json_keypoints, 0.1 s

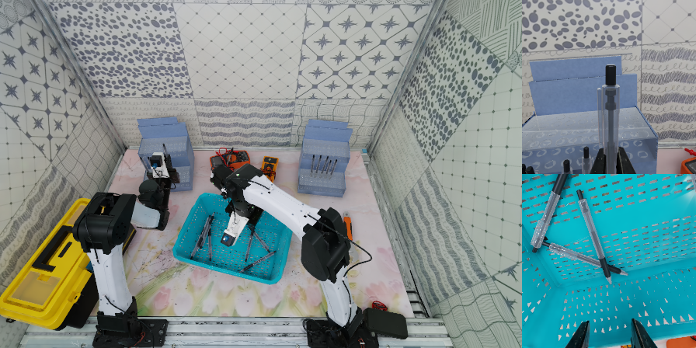R 297 -25 145, 13 -4 -99, 46 89 2, 32. L 534 278 175, 98 3 17, 4 -100 -5, 9. Camera -115 -67 888, 63 0 -78, 0 -100 1
{"right": {"points": [280.8, -20.4, 264.0, 284.5, -48.6, 144.5, 308.8, -2.1, 145.8]}, "left": {"points": [416.3, 274.3, 154.9, 535.0, 263.6, 174.6, 533.8, 292.5, 176.2]}}

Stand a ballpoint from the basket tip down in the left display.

{"right": {"points": [277.8, -15.6, 244.9, 274.9, -58.2, 129.7, 295.7, -9.6, 123.5]}, "left": {"points": [416.3, 274.3, 154.9, 534.8, 268.0, 174.9, 534.0, 288.0, 175.9]}}
